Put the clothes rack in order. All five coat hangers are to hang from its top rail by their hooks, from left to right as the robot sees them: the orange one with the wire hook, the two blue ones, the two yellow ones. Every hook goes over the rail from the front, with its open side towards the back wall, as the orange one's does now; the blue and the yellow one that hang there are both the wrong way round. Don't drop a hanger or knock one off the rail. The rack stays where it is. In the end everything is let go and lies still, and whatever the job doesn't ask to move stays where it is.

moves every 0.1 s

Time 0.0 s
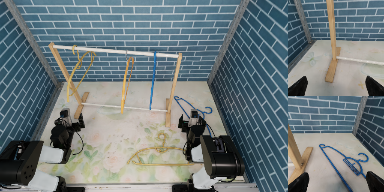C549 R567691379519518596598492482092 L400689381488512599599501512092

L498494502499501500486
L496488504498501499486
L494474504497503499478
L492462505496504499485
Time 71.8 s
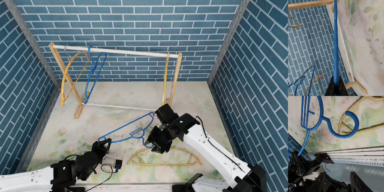C549 R505675327444583498573548451041 L460679339540532586475594477007

R517496496522480505500 L498472512493488478495
R516496494521480505500 L497472512493487476495
R515494494521480505500 L496475512492487476495
R515495492521480504500 L496477511492487477495
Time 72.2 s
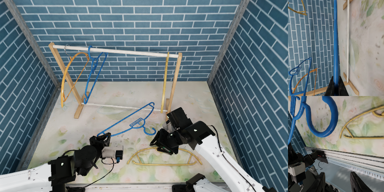C549 R511671325438578508575562476041 L460671342538529588499595470007

R513495491520479504500 L495476512492487477495
R512495491520479504500 L495475512492486476495
R511495491520479504500 L494475512492486476495
R510495490520479504500 L494476512492486476495
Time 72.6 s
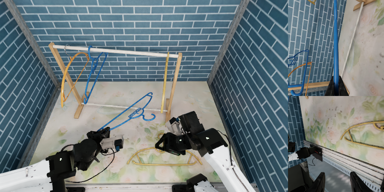C549 R516667322433573515574567503041 L460663345534527590524590464007

R508494488520479504500 L493476512492486476495
R506493488520479504500 L493477512493486476495
R504495488518481504500 L493477512493486476495
R502496490516482504500 L493477512493486476495
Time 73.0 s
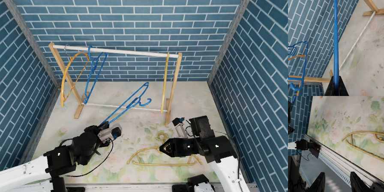C549 R519663318428566520569566529041 L459656349530527592548579461007

R499499493510486503500 L492476512492486476495
R497502496505490502500 L492476512492485476495
R497503497502493502500 L492477511493486477495
R497503499500496502500 L492480511493486477495
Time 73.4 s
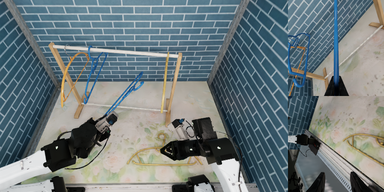C549 R519663317426564519566564539041 L459648352526527593567564463007

R498503500499497501500 L491481511493486477495
R498503501 L492481512492486477495
R498503501 L492480512492486477495
R499503502 L492481512493486477495
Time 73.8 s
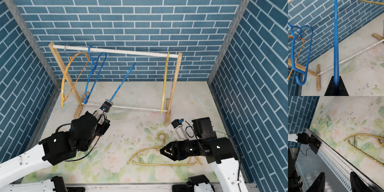C549 R519663317425564517564565541041 L458642355521528594584544468007

R499502501 L493483511493486477495
L494486511493487479495
L495490508494490484495
L494493507495491486495
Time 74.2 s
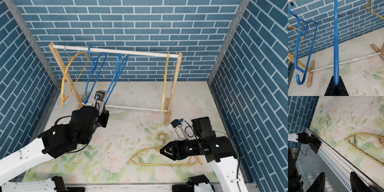C549 R519663317425564516564565540041 L457636359516529594594523476007

L495495506495492488495
L496494507495493489495
L497494507496494490495
L497494506496494490495
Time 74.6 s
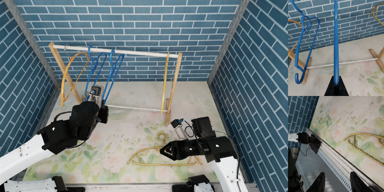C549 R519663317425564516564565540041 L456634361514531594598509483007

L497495506496494490495
L498495507496494490495
L497497505497496494495
L497500503498497497495
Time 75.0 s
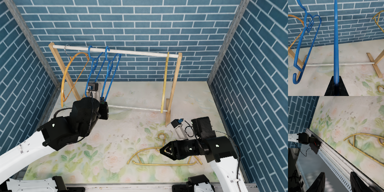C549 R519663317425564516564566540041 L456632363512532594599499487007

L498501501
L498500501
L498500501
L498500501
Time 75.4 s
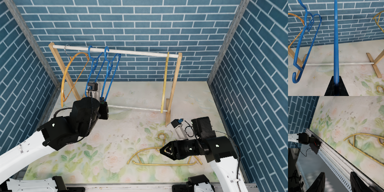C549 R519663317425564516564566540041 L456632363512533594599498488007

L498500501
L498499501
L498499500
hold
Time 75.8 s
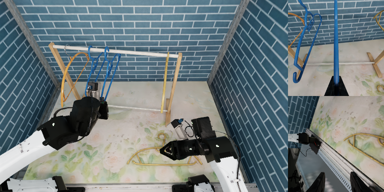C549 R519663317425564516564566540041 L456632363512534593599499488007

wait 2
L500498505
L501497510
L503497518500500500495
L505496523
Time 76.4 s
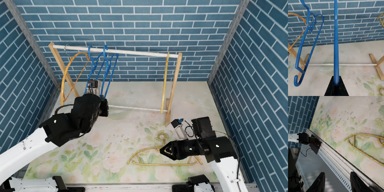C549 R519663317425564516564566540041 L455632365509534594600499491006

L508500525501503499495
L510502525502504498495
L511507523502505498495
L512511521502505498495
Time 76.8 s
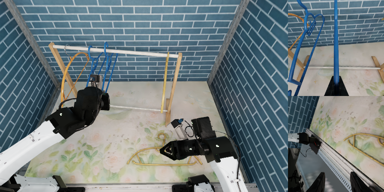C549 R519663317425564516564566540041 L455633373508535593600499492006

L511510515502505499495
L511515509501505500495
L509516505501504500495
L508517504501504500495
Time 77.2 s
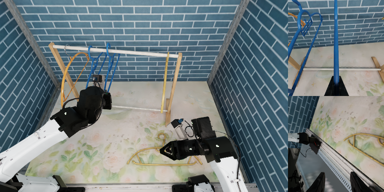C549 R519663317425564516564566540041 L456637377509534593600499491006

L507516504501503500495
L506510503502503499495
L506509502502503499495
L505510502501503499495
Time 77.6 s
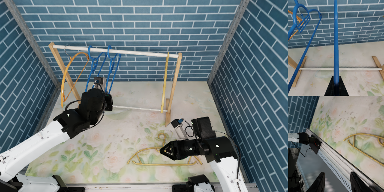C549 R519663317425564516564566540041 L456640377510534593600498490006

L504511501501503500495
L504511500501503500495
L504509500501503500495
L504507499501503500495
